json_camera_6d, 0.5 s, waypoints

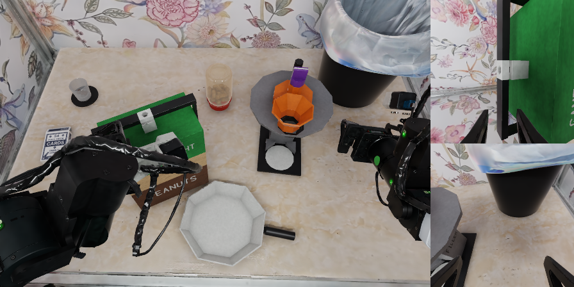R 325 -34 653, 4 -54 84, 99 11 2, 95. L -158 -12 499, -4 -60 80, 19 78 60, 34. Camera 710, -2 -51 -86
{"right": {"position": [0.325, -0.034, 0.653], "rotation": [0.107, -0.831, -0.545, 0.993, 0.112, 0.024], "gripper": 0.095}, "left": {"position": [-0.158, -0.012, 0.499], "rotation": [0.981, -0.175, -0.081, 0.188, 0.781, 0.595], "gripper": 0.034}}

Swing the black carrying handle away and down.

{"right": {"position": [0.325, -0.034, 0.653], "rotation": [0.107, -0.831, -0.546, 0.993, 0.112, 0.024], "gripper": 0.095}, "left": {"position": [-0.156, -0.040, 0.537], "rotation": [0.984, -0.161, -0.081, 0.177, 0.785, 0.594], "gripper": 0.034}}
